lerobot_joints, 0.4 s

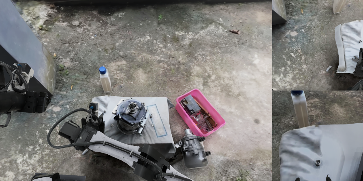R joints 71 154 140 -58 55 67, 320 176 309, 83 -10 -55, -11 -99 2, 27. L joints 12 77 99 -84 6 12, 274 355 549, 49 1 -87, -1 -100 -2, 92. Camera 37 -3 1085, 49 1 -87, 6 -100 2
{"right_j1.pos": 70.6, "right_j2.pos": 153.8, "right_j3.pos": 139.8, "right_j4.pos": -57.6, "right_j5.pos": 55.4, "right_j6.pos": 66.5, "right_grip.pos": 30, "left_j1.pos": 12.2, "left_j2.pos": 76.5, "left_j3.pos": 98.9, "left_j4.pos": -84.2, "left_j5.pos": 5.6, "left_j6.pos": 12.3, "left_grip.pos": 100}

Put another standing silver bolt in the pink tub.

{"right_j1.pos": 69.2, "right_j2.pos": 158.9, "right_j3.pos": 142.9, "right_j4.pos": -56.0, "right_j5.pos": 58.4, "right_j6.pos": 67.7, "right_grip.pos": 30, "left_j1.pos": 12.2, "left_j2.pos": 76.5, "left_j3.pos": 98.9, "left_j4.pos": -84.2, "left_j5.pos": 5.6, "left_j6.pos": 12.3, "left_grip.pos": 100}
